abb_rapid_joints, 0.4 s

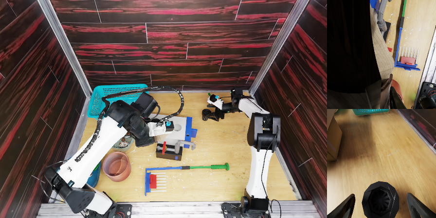R joints -5 132 104 -42 -53 -68, 511 -211 79, 26 78 -57, 95 -30 3, 75. L joints -38 86 100 -86 6 45, 227 109 263, 18 -26 -95, -98 -14 -14, 26. Camera -117 52 882, 63 0 -78, -1 -100 -1
T_ROB_R: MoveAbsJ [-5.3,132.4,104.1,-42.1,-53.1,-68.3], vmax, fine, tool0;
T_ROB_R: g_MoveTo 75.5;
T_ROB_L: MoveAbsJ [-37.5,86.1,99.9,-86.3,6.1,44.7], vmax, fine, tool0;
T_ROB_L: g_MoveTo 26.4;

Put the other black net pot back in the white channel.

T_ROB_R: MoveAbsJ [-5.0,135.1,104.4,-41.0,-52.8,-67.7], vmax, fine, tool0;
T_ROB_R: g_MoveTo 76.3;
T_ROB_L: MoveAbsJ [-15.1,89.9,99.7,-78.7,3.8,64.8], vmax, fine, tool0;
T_ROB_L: g_MoveTo 0.0;
